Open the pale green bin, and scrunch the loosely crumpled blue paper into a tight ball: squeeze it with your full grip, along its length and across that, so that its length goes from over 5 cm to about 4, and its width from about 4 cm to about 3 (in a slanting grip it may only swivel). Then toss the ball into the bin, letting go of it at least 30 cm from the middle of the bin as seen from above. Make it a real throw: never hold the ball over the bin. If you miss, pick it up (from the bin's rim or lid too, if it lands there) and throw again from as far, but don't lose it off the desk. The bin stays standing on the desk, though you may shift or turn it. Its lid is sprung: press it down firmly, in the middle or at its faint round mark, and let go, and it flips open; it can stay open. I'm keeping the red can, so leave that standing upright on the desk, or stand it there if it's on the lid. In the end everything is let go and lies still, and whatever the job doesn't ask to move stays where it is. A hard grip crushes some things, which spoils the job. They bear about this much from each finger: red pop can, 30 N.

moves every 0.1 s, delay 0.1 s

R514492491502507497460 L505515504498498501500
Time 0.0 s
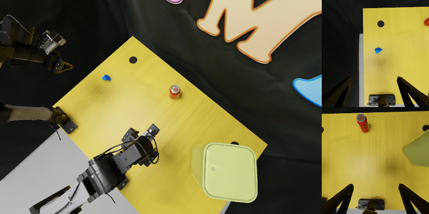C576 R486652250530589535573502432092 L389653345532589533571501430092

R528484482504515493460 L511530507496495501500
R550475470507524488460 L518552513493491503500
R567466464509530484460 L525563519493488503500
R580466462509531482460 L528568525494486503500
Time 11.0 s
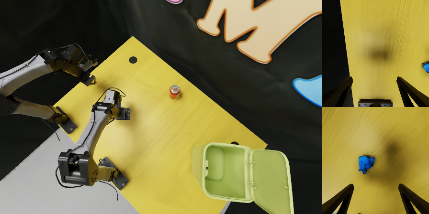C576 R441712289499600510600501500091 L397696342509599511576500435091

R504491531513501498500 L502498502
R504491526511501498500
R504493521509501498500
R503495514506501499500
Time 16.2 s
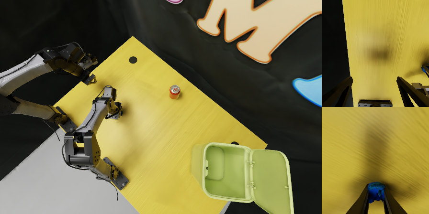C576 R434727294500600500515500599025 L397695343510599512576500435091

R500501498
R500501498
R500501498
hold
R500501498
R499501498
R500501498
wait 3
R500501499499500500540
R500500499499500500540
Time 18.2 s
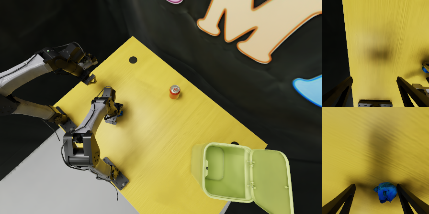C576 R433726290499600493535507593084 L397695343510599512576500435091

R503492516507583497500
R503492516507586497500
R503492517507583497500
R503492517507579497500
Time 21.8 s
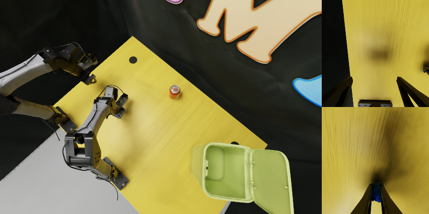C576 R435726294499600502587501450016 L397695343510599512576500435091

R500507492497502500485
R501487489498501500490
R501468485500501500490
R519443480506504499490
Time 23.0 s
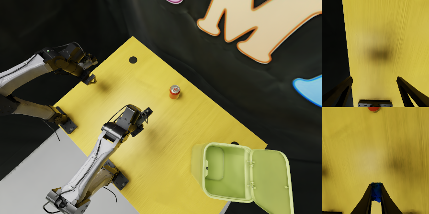C576 R472687275517594530561514422016 L397695343510599512576500435091

R556445441509514482490
R549441438508515479490
R545437436506515476490
R537431434505515473490
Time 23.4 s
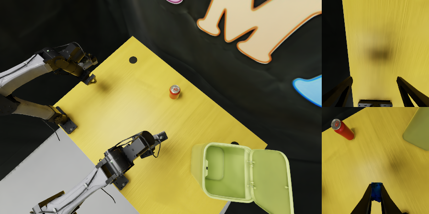C576 R491674253539587531541514410016 L397695343510599512576500435091

R531426431503516471490
R521420431500516468490
R514414433498516465490
R503404445497513460490
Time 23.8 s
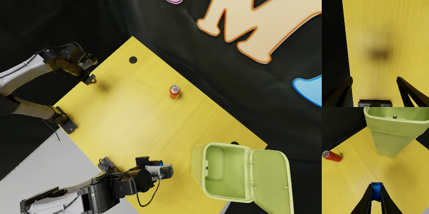C576 R501654224568572517516509402016 L397695343510599512576500435091

R496393455496510455490
R487380477497504450490
R480371491497500447490
R472368501498497446490
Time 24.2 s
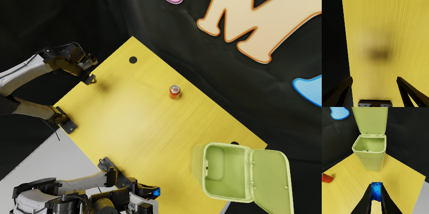C576 R497630208590543503501504400016 L397695343510599512576500435091

R465367503498496446490
R455369503499496447490
R446368503499497447490
R437375504498496450490
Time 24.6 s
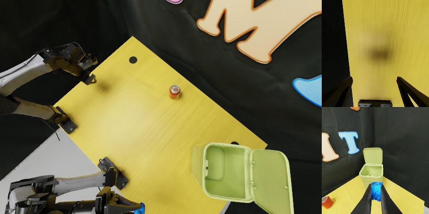C576 R486598207600499501501504400016 L397695343510599512576500435091

R428379505498495453490
R423391504498496458490
R422403498499499463490
R435425491499504471490
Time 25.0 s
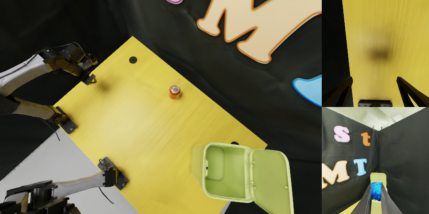C576 R468568209592461507508503400016 L397695343510599512576500435091

R448443498498501478490
R471464502497499486490
R488477503497499492490
R499485504497499495490
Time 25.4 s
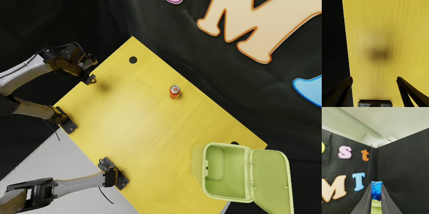C576 R452554206583444503505503400016 L397695343510599512576500435091

R501487504497499496490
R499487504497499495490
R497486503497499495490
R496487503497499495490
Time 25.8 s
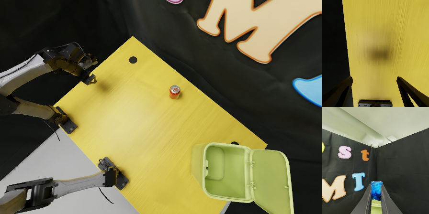C576 R453554206583444503505503400016 L397695343510599512576500435091

R496490503497500496490
R496494503498500497490
R497497502
R498499502
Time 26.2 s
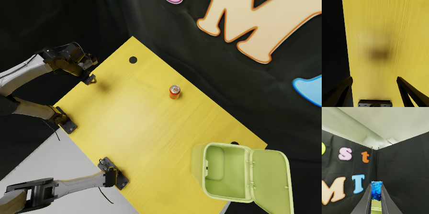C576 R452551207581441503505501400016 L397695343510599512576500435091

hold
hold
hold
hold
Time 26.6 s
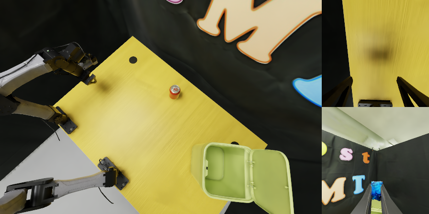C576 R452550207580440505506500400016 L397695343510599512576500435091

hold
R573491504500500503490
R647481508500500505490
R713475512500500508540
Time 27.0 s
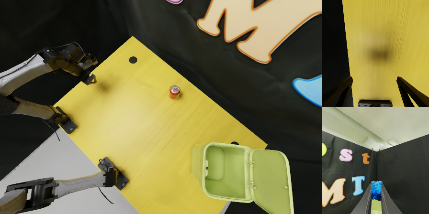C576 R457547208579439504505500400016 L397695343510599512576500435091

R749480515500500511540
R674524511499500516540
R574557506499500518538
R482571502498500528532
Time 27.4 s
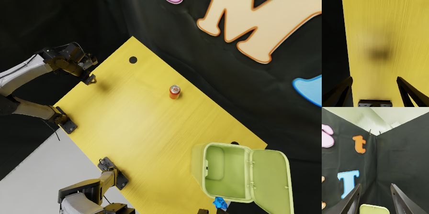C576 R542558211593463504505501400070 L397695343510599512576500435091

R438545498499500527513
R439548498498500533500
R464582499497500546500
R489595501497500548500
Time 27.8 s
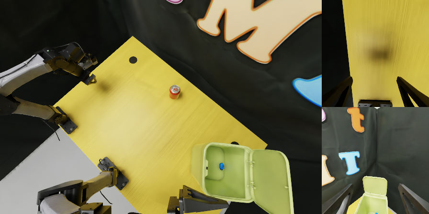C576 R528572210599489505505501400091 L397695343510599512576500435091

R496594501498500545500
R496567501498500531500
R492537501499500518500
R491514501500500508500
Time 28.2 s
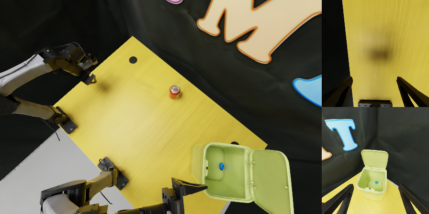C576 R528596211596528505505501400091 L397695343510599512576500435091

R493504501500500503500
R495501501
R496500501
R496499501
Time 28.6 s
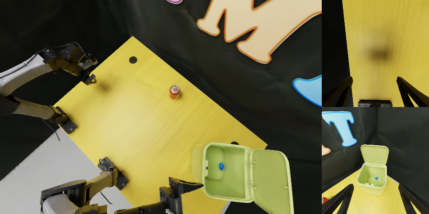C576 R526598211595532505505501400091 L397695343510599512576500435091

R497498500
R498498500
R499498499
R499498499
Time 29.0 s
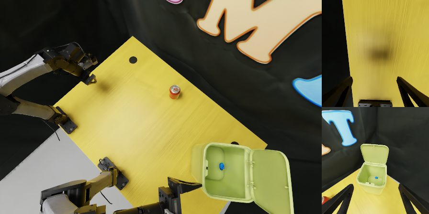C576 R526598211594533505505501400092 L397695343510599512576500435091

hold
hold
hold
hold
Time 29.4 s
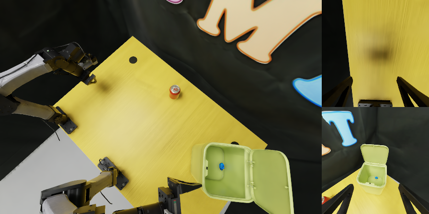C576 R525598211594532505505501400092 L397695343510599512576500435091

hold
hold
hold
hold
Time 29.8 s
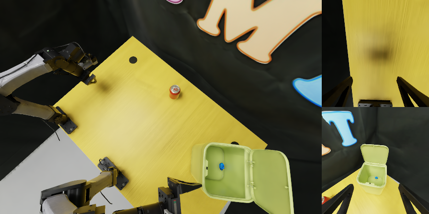C576 R525598211594532505505501400092 L397695343510599512576500435091

hold
hold
hold
hold
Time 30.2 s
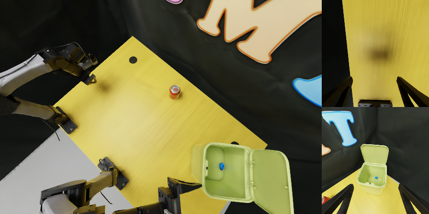C576 R525598211594532505505501400092 L397695343510599512576500435091

done
